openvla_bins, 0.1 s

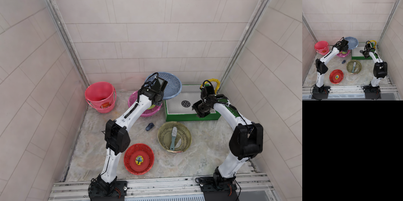R 302 80 930, -18 35 92, -51 -83 22, 44. L 51 -25 897, 18 -2 98, -23 97 6, 11. Camera 909, 1 -65 -76

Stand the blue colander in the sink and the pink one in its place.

132 128 128 129 129 129 120 141 132 138 131 128 140 0
